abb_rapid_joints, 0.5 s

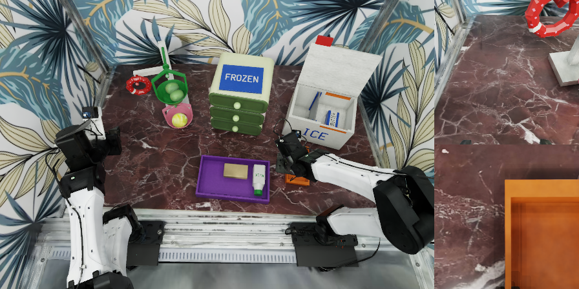R joints 30 74 28 -21 16 36, 240 -221 27, 44 -6 -89, -15 -99 -1, 3. L joints 22 37 32 -24 14 8, 266 363 210, 87 8 -48, 8 -100 -2, 44. Camera -127 11 844, 48 3 -88, 1 -100 -2
T_ROB_R: MoveAbsJ [30.4,73.9,27.7,-21.2,16.5,35.6], vmax, fine, tool0;
T_ROB_R: g_MoveTo 3.3;
T_ROB_L: MoveAbsJ [21.8,37.0,32.3,-23.5,13.8,8.1], vmax, fine, tool0;
T_ROB_L: g_MoveTo 44.4;

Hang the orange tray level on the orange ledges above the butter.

T_ROB_R: MoveAbsJ [27.4,64.7,41.2,-47.5,15.4,32.1], vmax, fine, tool0;
T_ROB_R: g_MoveTo 0.0;
T_ROB_L: g_MoveTo 45.3;
